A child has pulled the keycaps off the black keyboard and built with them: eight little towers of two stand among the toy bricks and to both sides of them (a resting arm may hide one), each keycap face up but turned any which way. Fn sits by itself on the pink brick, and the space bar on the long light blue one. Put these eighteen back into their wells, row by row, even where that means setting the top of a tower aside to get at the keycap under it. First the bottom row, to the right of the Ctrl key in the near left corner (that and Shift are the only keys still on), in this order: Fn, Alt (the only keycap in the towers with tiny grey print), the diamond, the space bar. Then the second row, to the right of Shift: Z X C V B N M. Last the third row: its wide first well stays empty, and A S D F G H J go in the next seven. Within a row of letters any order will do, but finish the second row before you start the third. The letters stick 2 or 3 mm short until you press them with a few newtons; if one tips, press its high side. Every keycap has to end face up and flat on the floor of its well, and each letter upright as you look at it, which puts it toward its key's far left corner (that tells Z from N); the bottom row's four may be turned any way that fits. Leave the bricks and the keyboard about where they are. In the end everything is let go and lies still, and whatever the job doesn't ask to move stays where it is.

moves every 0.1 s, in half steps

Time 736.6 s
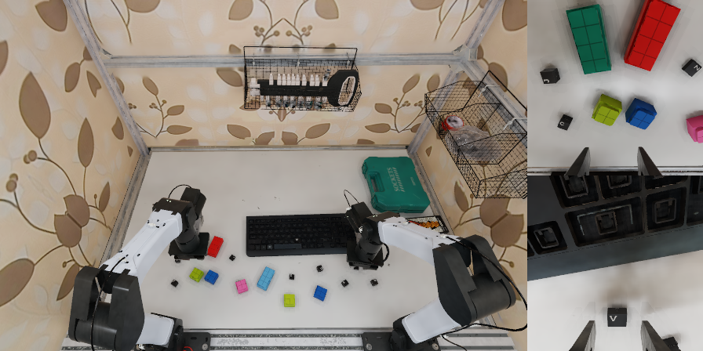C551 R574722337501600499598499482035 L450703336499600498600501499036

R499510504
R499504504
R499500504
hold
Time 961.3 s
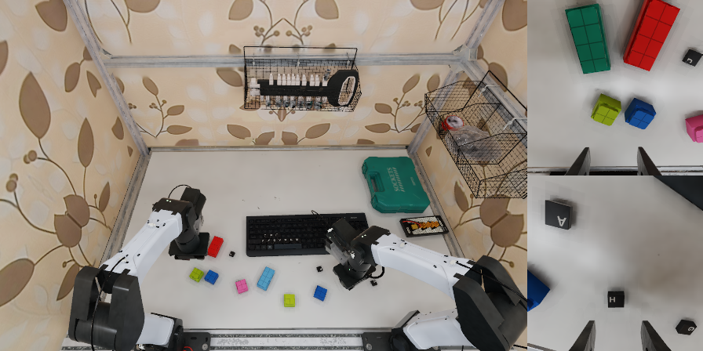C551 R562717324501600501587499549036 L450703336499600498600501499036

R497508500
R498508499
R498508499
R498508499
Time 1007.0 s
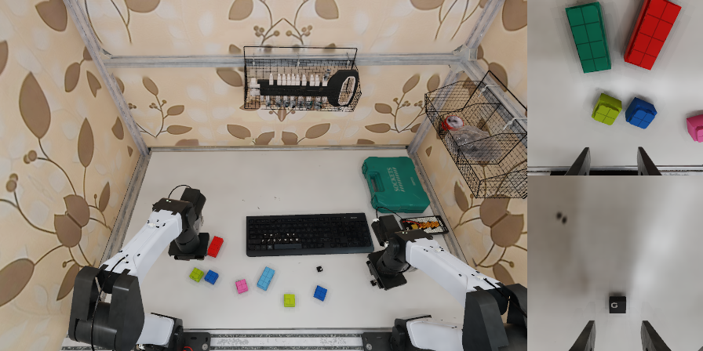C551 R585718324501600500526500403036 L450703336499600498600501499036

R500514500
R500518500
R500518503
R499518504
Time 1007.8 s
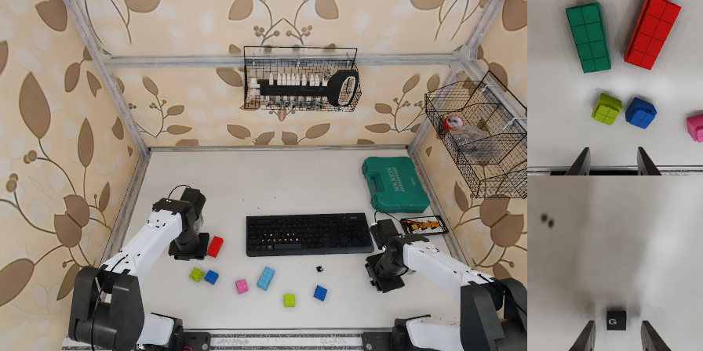C551 R585723324500600501526500403036 L450703336499600498600501499036

R500504503
R502504501
R500504500
R500504500
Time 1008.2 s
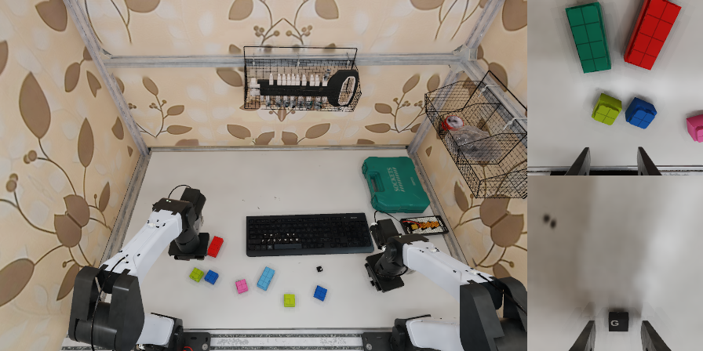C551 R585723325500600501526500403036 L450703336499600498600501499036

hold
hold
hold
hold
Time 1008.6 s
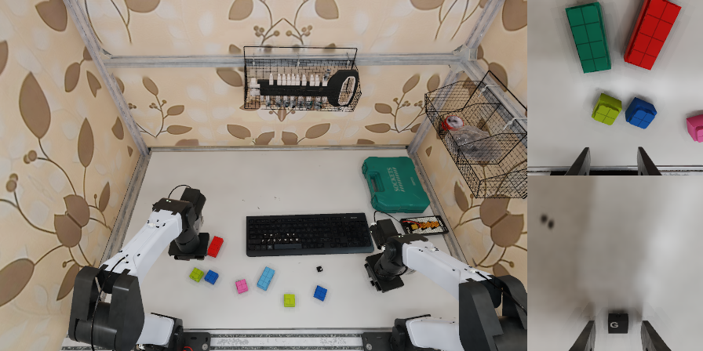C551 R585723324501600500526500403036 L450703336499600498600501499036

R500500500500500500464
R500500500499500502464
R500500500500500500485
R500500500500500500487
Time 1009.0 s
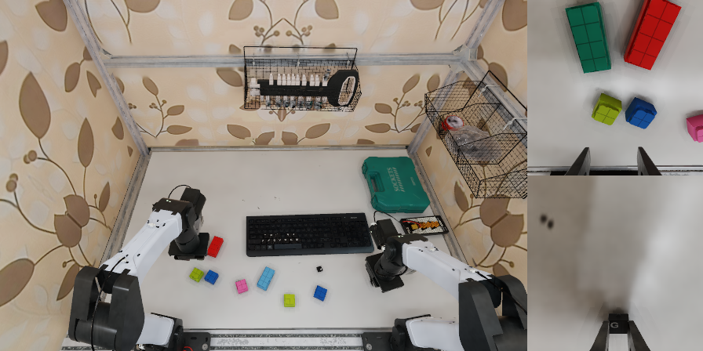C551 R585724324501600500526500403014 L450703336499600498600501499036

R500500500500500500487
R500500500500500500487
R500474500
R500448500
R502448501
R500462500
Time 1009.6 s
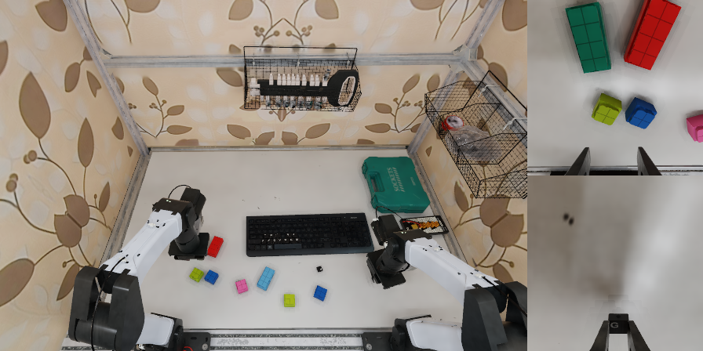C551 R585719326500600502526501403014 L450703336499600498600501499036

R501484491
R501492488
R502492494
R500492497
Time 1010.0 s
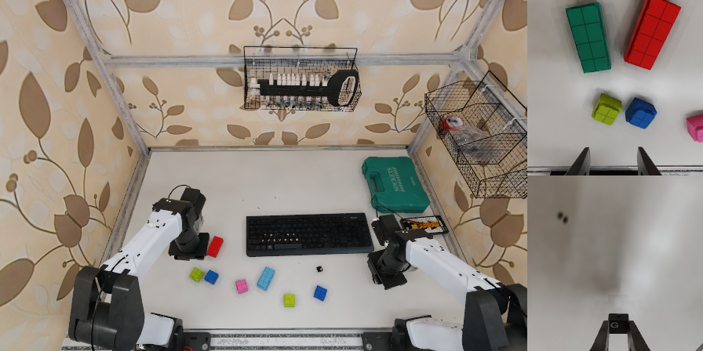C551 R585718325501600500526500403014 L450703336499600498600501499036

R500492500
R500492503
R499494504
R499496504
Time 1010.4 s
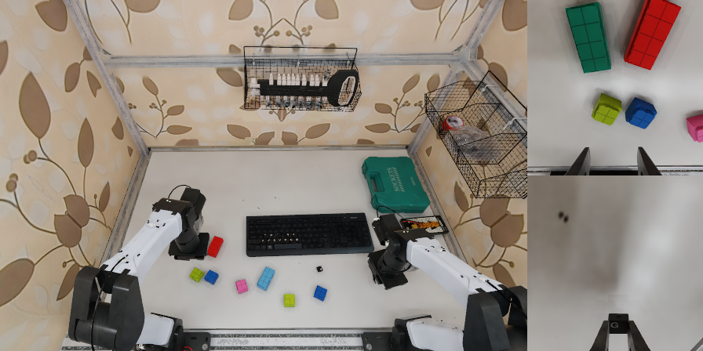C551 R585717324501600500526500403014 L450703336499600498600501499036

hold
hold
hold
hold
R487488508501488498490
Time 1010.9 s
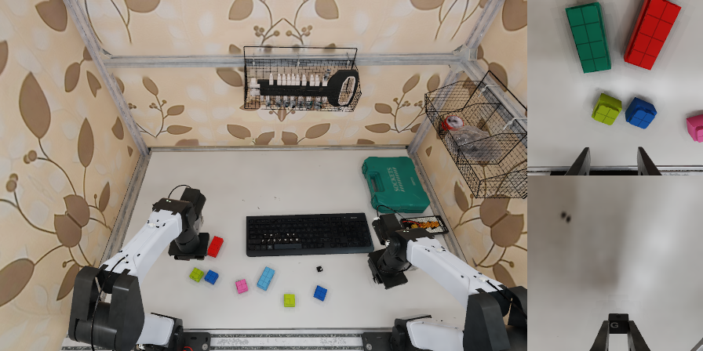C551 R585717325501600500526500404014 L450703336499600498600501499036

R471476516504476498490
R449472530505464496490
R436476535505460493490
R444488531500466493490
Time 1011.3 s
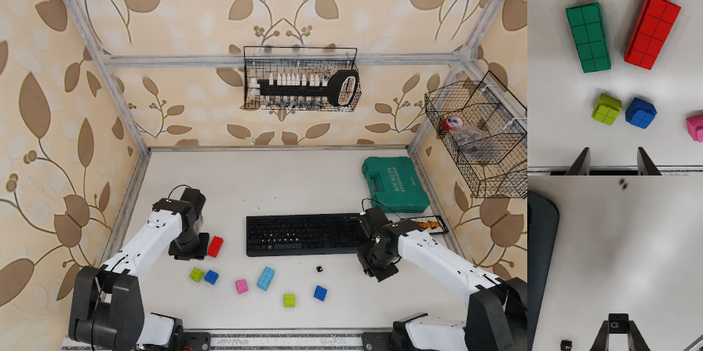C551 R576712330501600504543503410014 L450703336499600498600501499036

R442494533501466491490
R440496536501466491490
R444498534503468492490
R442498537504466491490
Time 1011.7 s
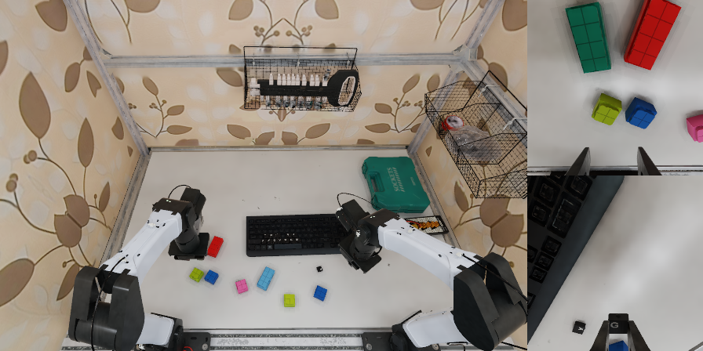C551 R566710335503600506558503419014 L450703336499600498600501499036

R438500539506466492490
R441502539506466492490
R437504541506466492490
R434504544505464489490
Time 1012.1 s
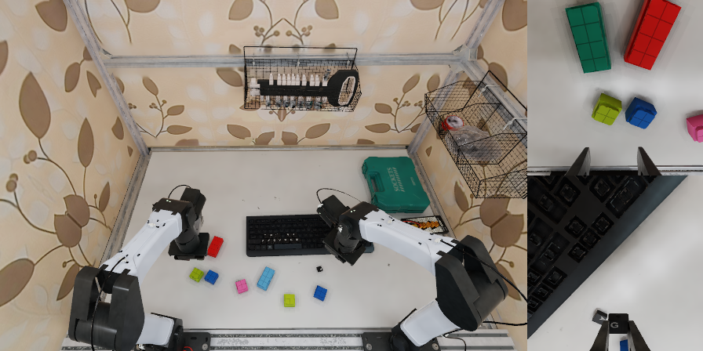C551 R558710340505600508570502429014 L450703336499600498600501499036

R438506542504466491490
R437508541505464489490
R439510540504462488490
R442510537504464488490
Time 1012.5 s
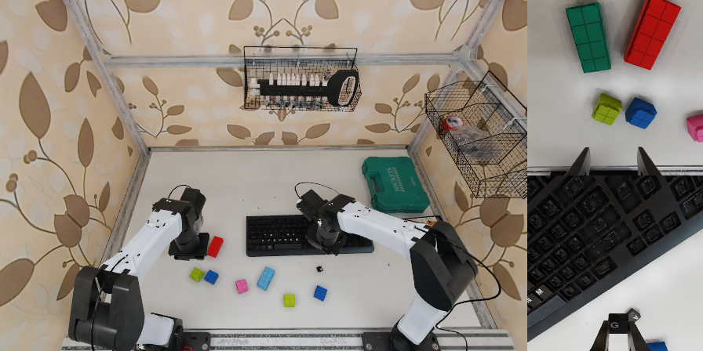C551 R545710348507599513583501444014 L450703336499600498600501499036

R439512538504462488490
R439514538502460487490
R444514534502464487490
R440518536500462486490
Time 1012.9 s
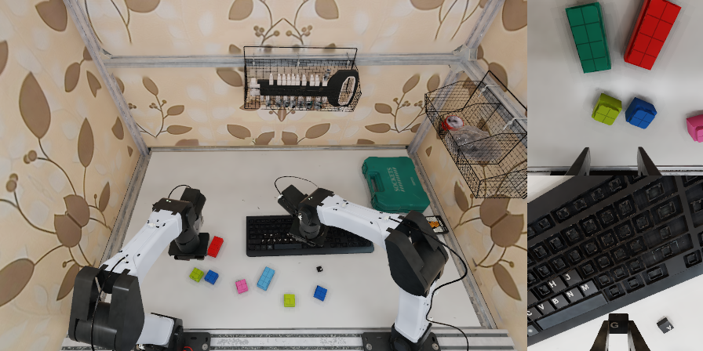C551 R534710355508598516592499460014 L450703336499600498600501499036

R441520534500462483490
R445520532502464484490
R451524527500464486490
R463526518499468484490
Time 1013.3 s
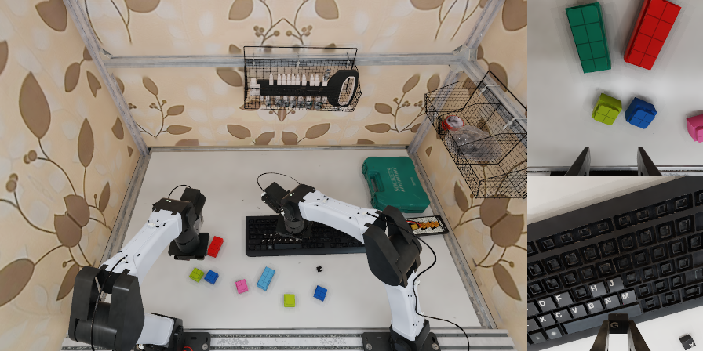C551 R524711361510598519597495476014 L450703336499600498600501499036

R467526518499470484490
R472526515499474487490
R479524509499478487490
R484524506498482489490
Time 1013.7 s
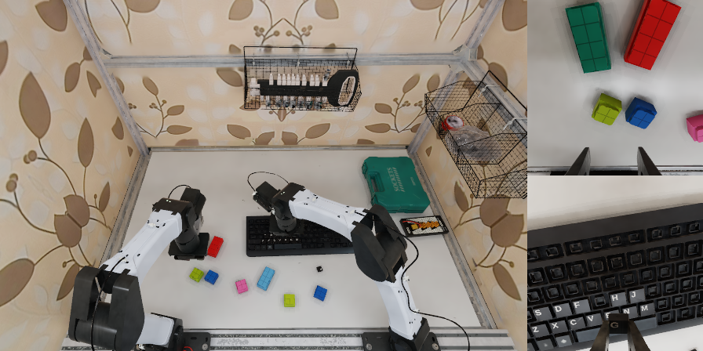C551 R520713364511597521599491487014 L450703336499600498600501499036

R487526505500482490490
R488528504500482490490
R488530504500482490490
R485530507500482490490
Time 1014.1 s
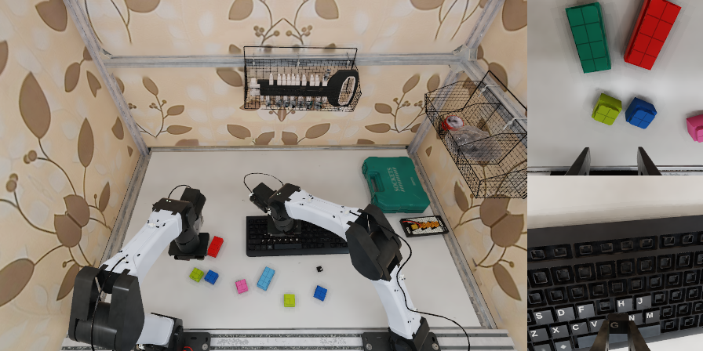C551 R518715365513597522599488494014 L450703336499600498600501499036

R487528505500486493490
R490522503499490494490
R494518501501494496490
R496516499
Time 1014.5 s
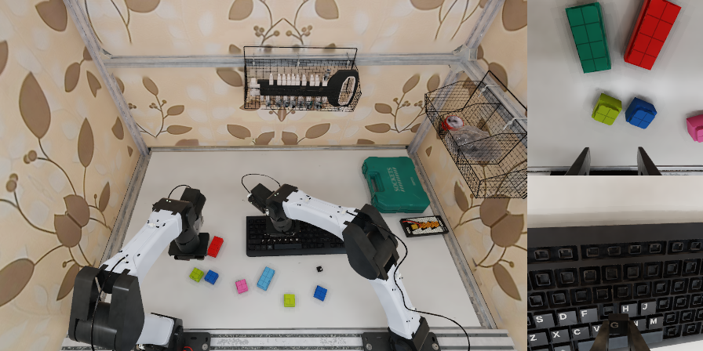C551 R518716365514597522599487498014 L450703336499600498600501499036

R496518499
R494518498
R495518497
R496514499
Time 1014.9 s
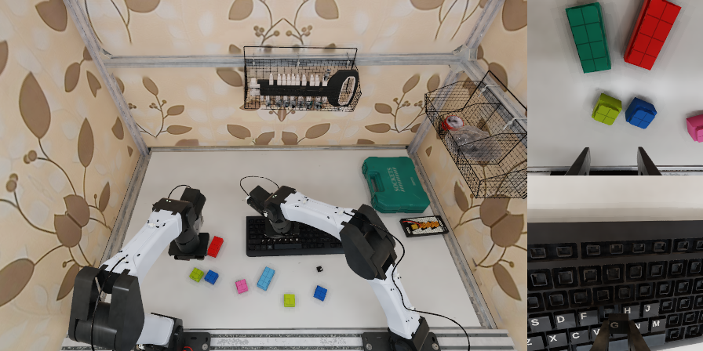C551 R517717364515596522599485499014 L450703336499600498600501499036

R498506503
hold
hold
hold
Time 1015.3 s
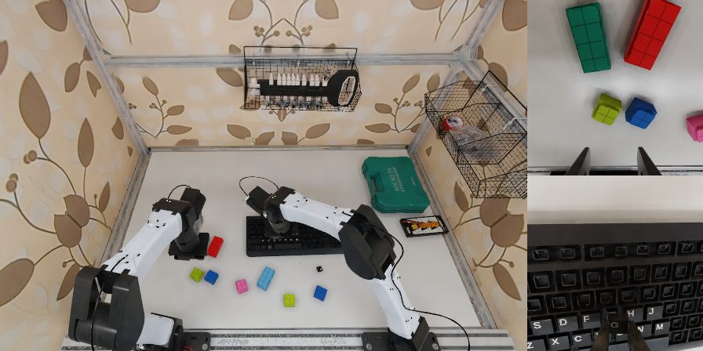C551 R517718365515596523599485500014 L450703336499600498600501499036

hold
hold
R501506498500500500505
R500512500
R500512500
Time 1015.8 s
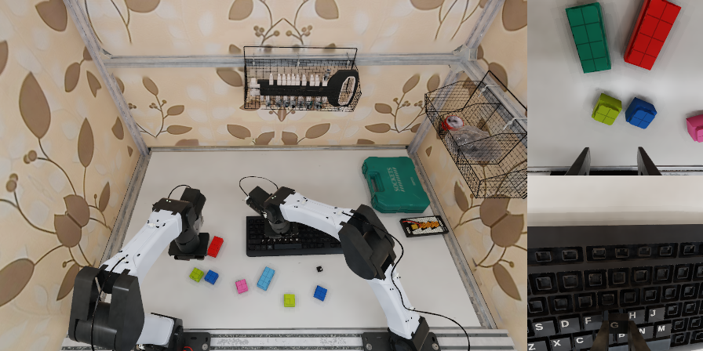C551 R516718365514596523599485500014 L450703336499600498600501499036

R501512498
R502510497
R502508497
R502508497
R503508495
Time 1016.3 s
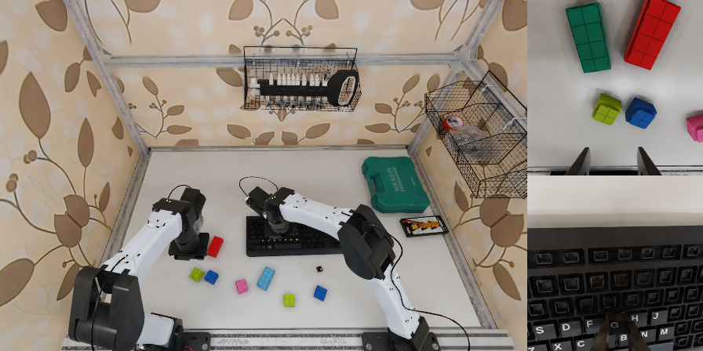C551 R516719365514596523599486499014 L450703336499600498600501499036

R502506497
R502504497
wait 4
R497500498
R496502495
R495502494
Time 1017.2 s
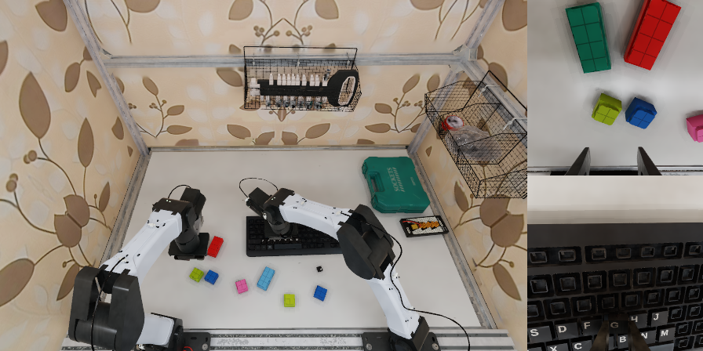C551 R517720365515596523599485500014 L450703336499600498600501499036

R495502494
R495500494
R497500498
hold
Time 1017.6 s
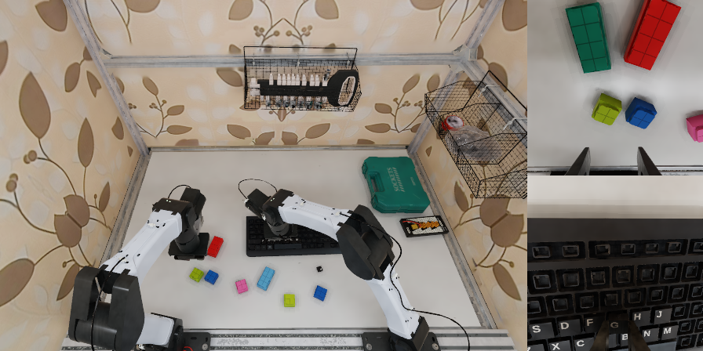C551 R516720364515596523599485500014 L450703336499600498600501499036

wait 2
R498504499
R498506499
R500506500497502505500
R500506500491500509500
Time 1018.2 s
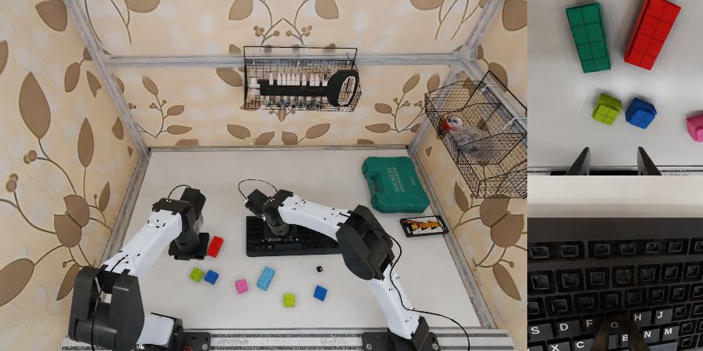C551 R516720364515596523599485500014 L450703336499600498600501499036

R499506502485500514500
R499506502482500519500
R497506500477498523500
R497504500474498526500
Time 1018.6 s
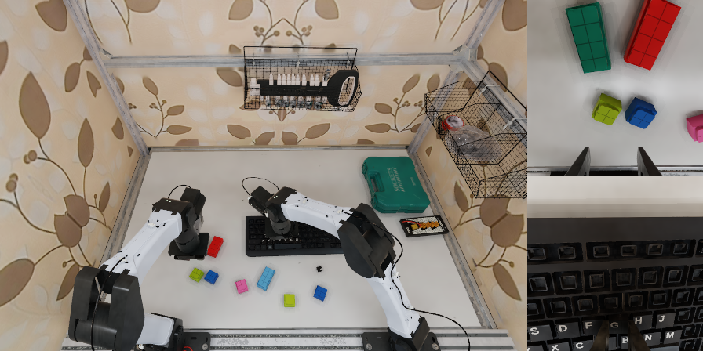C551 R516721364509598516600490501014 L450703336499600498600501499036

R497504500475498524500
R497502500478498524500
R497502500486496517500
R497502500489498512500
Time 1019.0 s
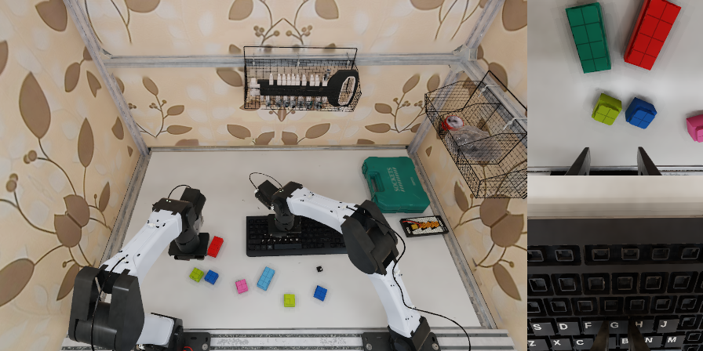C551 R516721364502600508600498501014 L450703336499600498600501499036

R496500499494498508500
R497500500495498507500
R497500500495498507500
R497500500495498507500
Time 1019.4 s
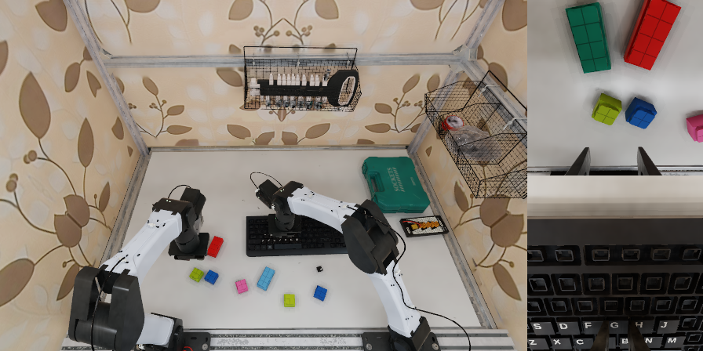C551 R516721364501600507600499501014 L450703336499600498600501499036

R497500500495498507500
R497500498497498505500
hold
hold
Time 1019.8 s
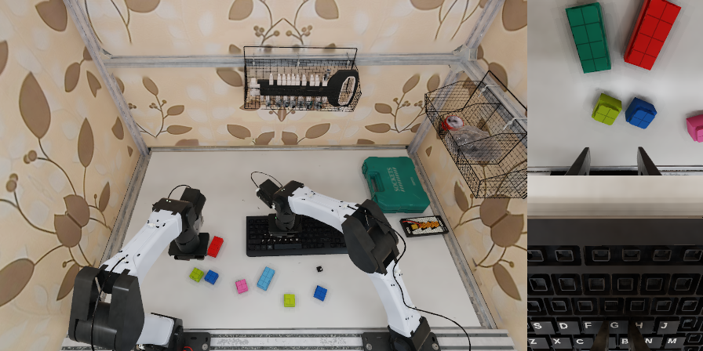C551 R516721364500600507600500502014 L450703336499600498600501499036

hold
hold
hold
hold
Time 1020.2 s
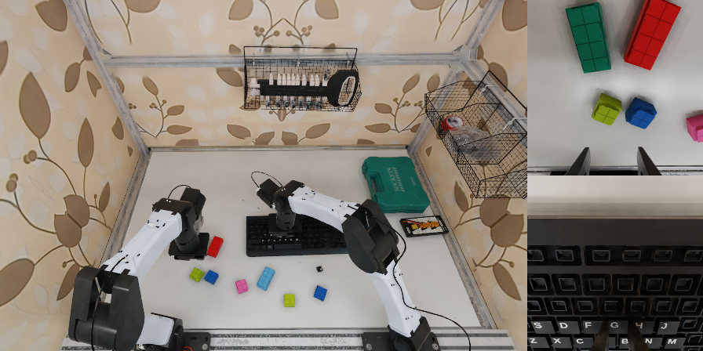C551 R516721364499600506600501502014 L450703336499600498600501499036

R500498500500500500514
R502496501
R502496501
hold
R503482500
R501468498
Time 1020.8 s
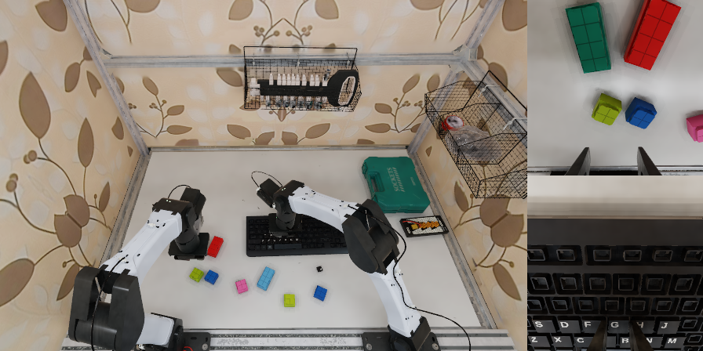C551 R516721364499600506600501502019 L450703336499600498600501499036

R501470498
R501474498500502500496
R502476501503502500490
R500476503503502500495
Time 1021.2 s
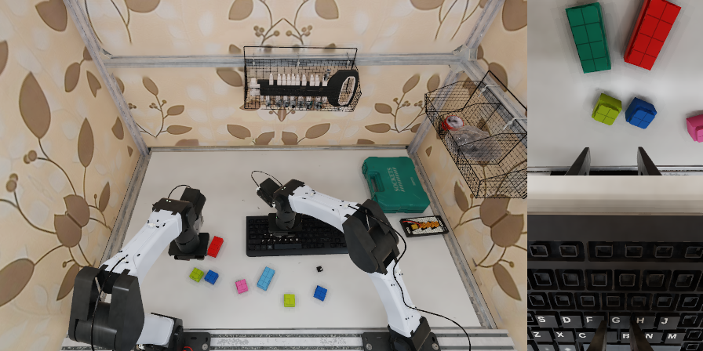C551 R516720364499600505600501502017 L450703336499600498600501499036

R501476506
R501476506
R501478506
R500484503
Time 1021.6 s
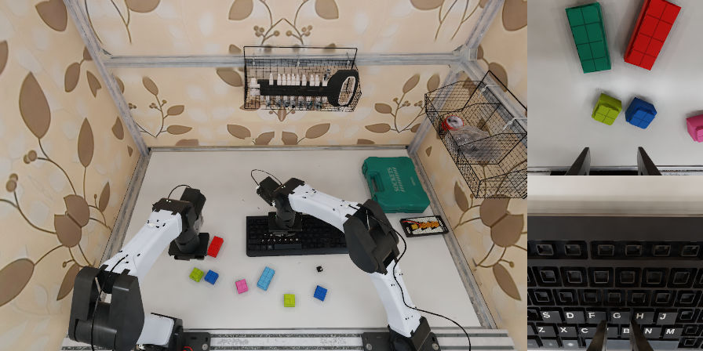C551 R516719364499600505600501502017 L450703336499600498600501499036

R503486502
R502488504
R501488506
R498488506
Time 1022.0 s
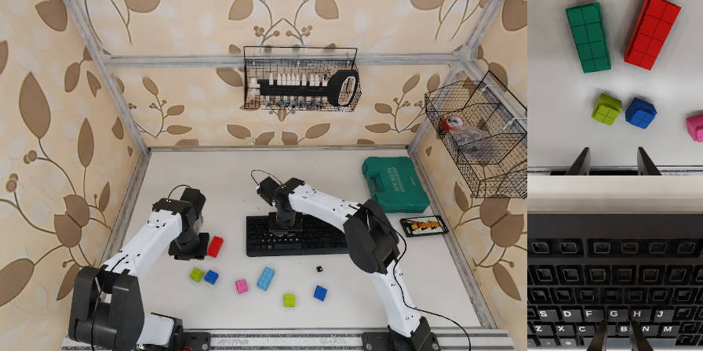C551 R516719364499600505600501502017 L450703336499600498600501499036

R498490506
R498494503
hold
hold
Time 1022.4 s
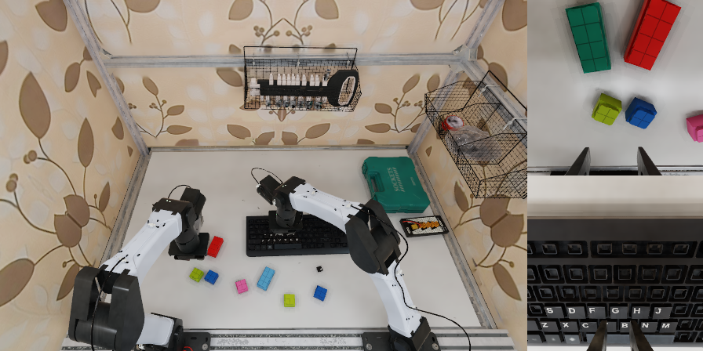C551 R516717365499600506600501502017 L450703336499600498600501499036

hold
hold
R516482494498500499518 L512498501500514500500
R531462488497500500518 L524496500500528500500
R555454478497500500510 L536496501500536500500
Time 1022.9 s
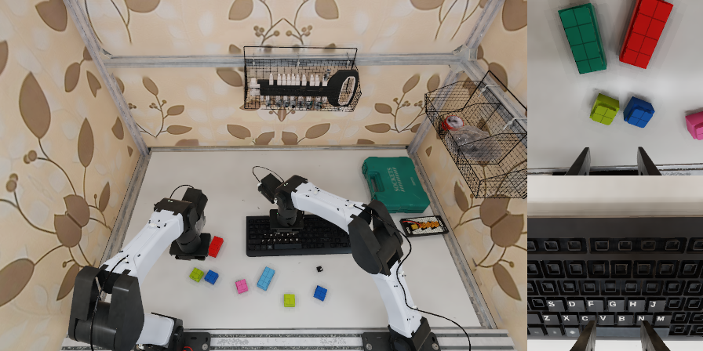C551 R518714364498600507600502501035 L452703336499600498600501493036

R576458468 L543496501500540500500
R587472464492498497500 L543500501500540500500
R585486463492496497500 L542504500497540500500
R582494460492494497500 L542506500496540502500
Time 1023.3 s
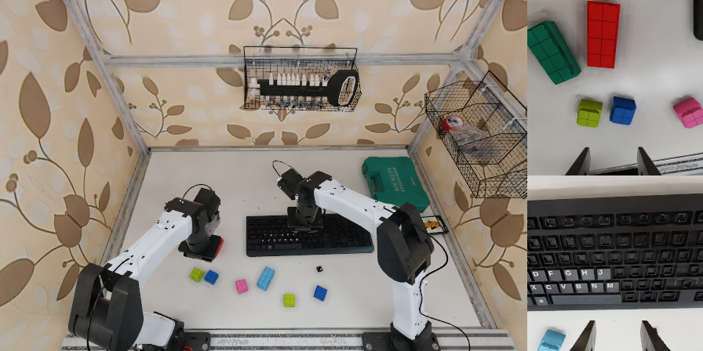C551 R532706360499600506600501498035 L458702335500600500596500474036

R582498457492494497500 L543506501496540502500
R551500473494494501500 L529506501496530502500
R551500477496494502500 L529506501499528502500
R557504475494494501500 L532506500499530502500
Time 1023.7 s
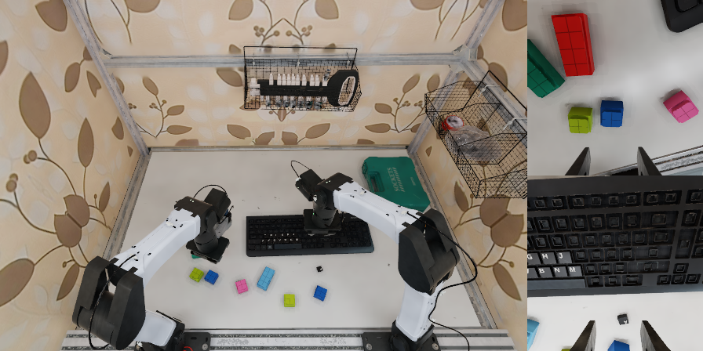C551 R543704356500600506600500498035 L463702335499600499591500459036

R573506463493494500500 L543506501499538502500
R550504474494494501500 L531506505499528502500
R550504474496494502500 L531506505499528502500
R557506472493492503500 L534508504498530503500
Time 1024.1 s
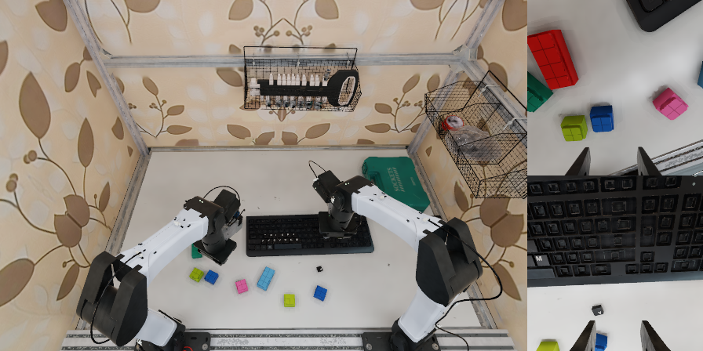C551 R552702353500600506600500497035 L468702335499600499585500448036

R574508462492494501500 L544508504498538503500
R553506474493494503500 L532508503496530502500
R551508470493492503500 L529508504499530502500
R554512465492490501500 L534506504499532502500
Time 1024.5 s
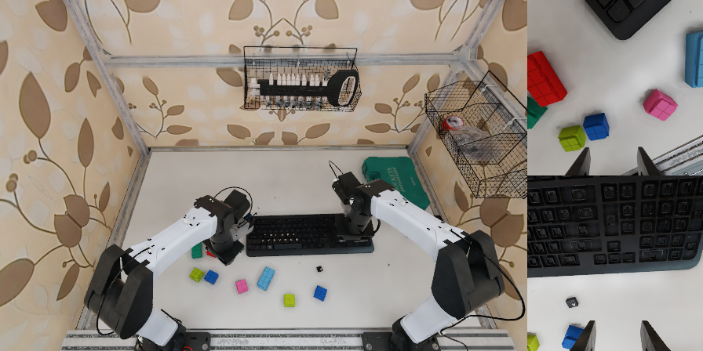C551 R563701350500600506600500496035 L473702335499600499577500436036

R570512457490492500500 L544508504499538502500
R552510468492494501500 L532510503499528502500
R549508469492492501500 L530510502499528502500
R555512463492490501500 L533510502499532502500
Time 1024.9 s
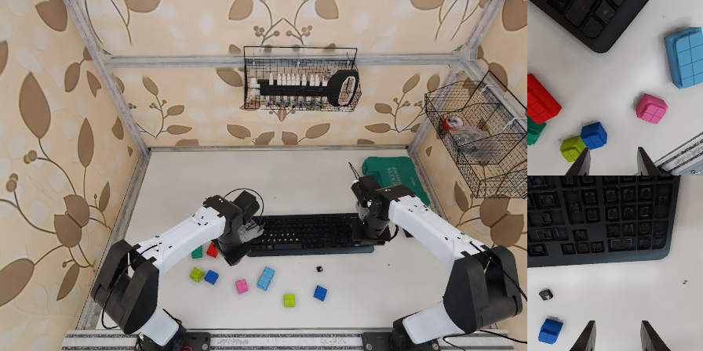C551 R575700346500600505600500496035 L478702335499600499565500424036

R572514458489490502500 L545510502499538502500
R553512467490492503500 L532510503498530503500
R548512468490490503500 L535510503499532502500
R553516464490488503500 L539510503499536502500
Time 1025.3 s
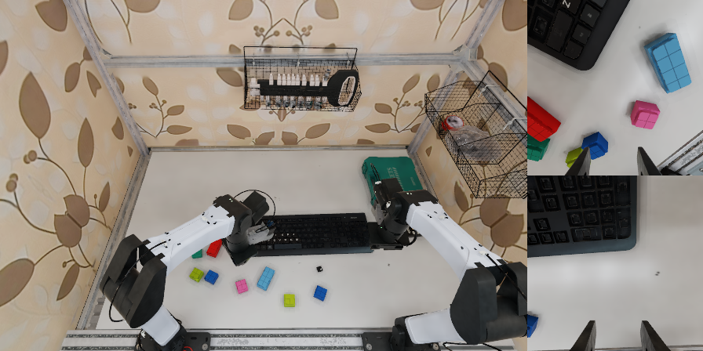C551 R584700343501600505600499495035 L483702336499600499555500416036

R557516462490490503500 L543510501499538502500
R554516465490490503500 L550514501498544503500
R545518468490488503500 L556514501498550503500
R526520474489488505500 L563516501499556504500
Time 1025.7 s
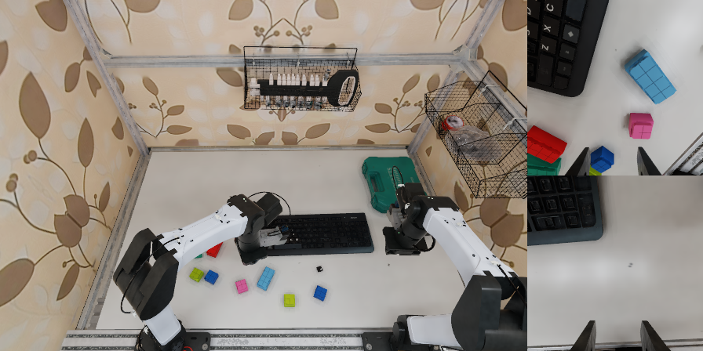C551 R596700338502600503600499494035 L492703336500600500534500406036

R508518481492490504500 L564516499499560504500
R494516488492490504500 L562518500499560504500
R491516489494490505500 L562518500498562503500
R490516490494492505500 L560518498498562503500
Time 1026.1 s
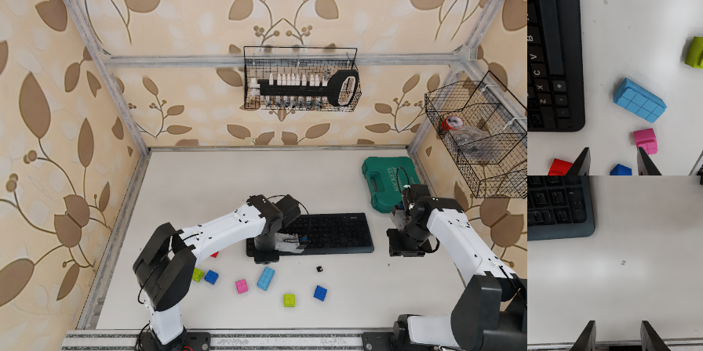C551 R598700337502600503600499495035 L501703337500600501510501400036

R490516490494494505500 L561520497498562503500
R493512493495496504500 L561520494498562506500
R492508497 L561522494498562506500
R494506498 L559524493497562508500
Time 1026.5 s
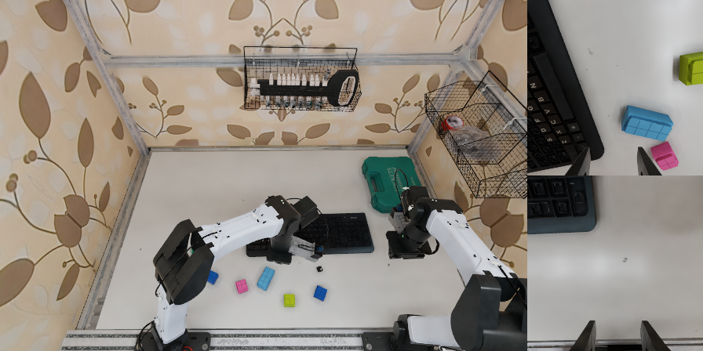C551 R597701336501600501600499498035 L514704337501600502477502403036

R496506499 L556526493497562508500
R497504500 L555528492496562509500
R497504500 L553530491496564509500
L553530488496564509500
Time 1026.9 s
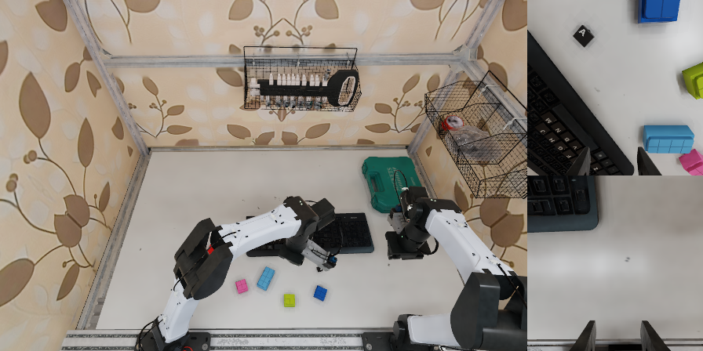C551 R597702336500600500600500498035 L525706338502600502450503413036

L553532488496564509500
L551534487496564509500
L550538489496564509500
L545542488495562511500
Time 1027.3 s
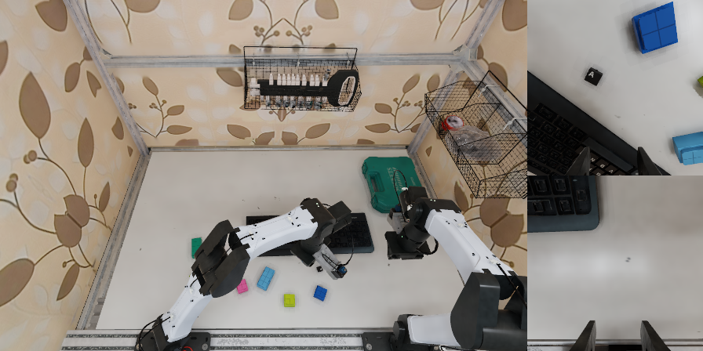C551 R597702336500600500600500499035 L535708338503600502427504432036

L540544489495558511500
L526542487495548511500
L516542484495542511500
L510540485495538511500
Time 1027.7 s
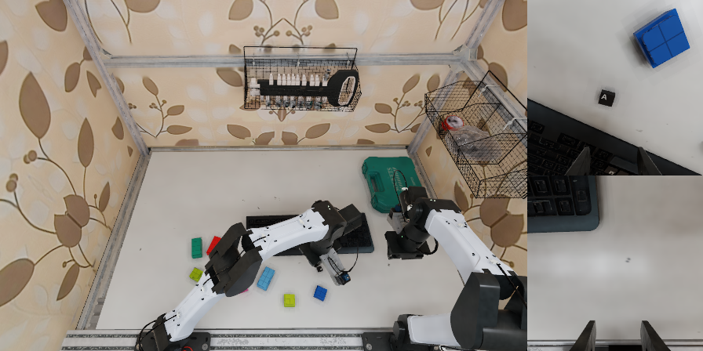C551 R597702336500600500600500499035 L541711338502600502414503449036

L512538486496534509500
L509540487496532509500
L505538486496526509500
L502538487496526509500
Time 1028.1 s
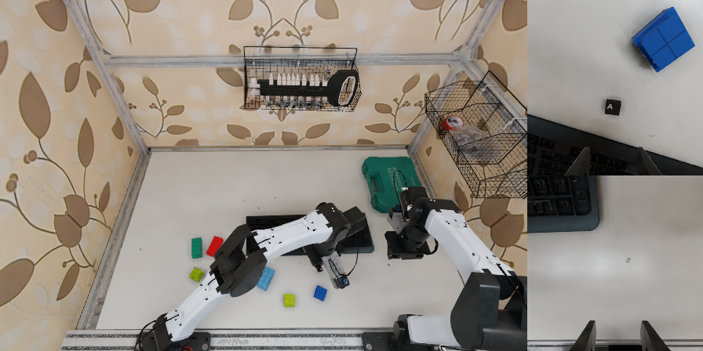C551 R597702336500600500600500499035 L544713338502600502408503461036

L501540488496526509500
L501542488496530509500
L501540491496524509500
L501536491495518507500
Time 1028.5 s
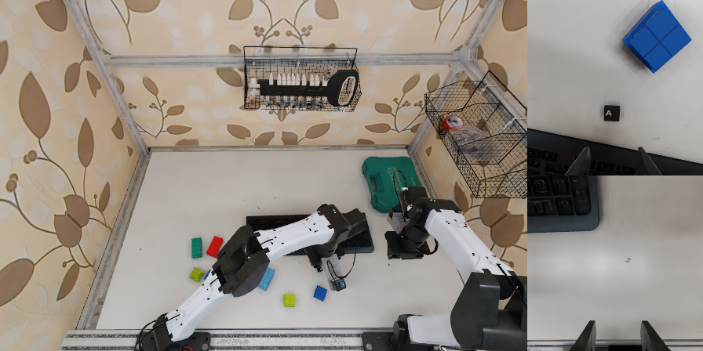C551 R597702336500600500600500499035 L544715337501600501404501471036

L500530490495510507500
L498526489495508507500
L498526489495506507500
L498526489495504507500
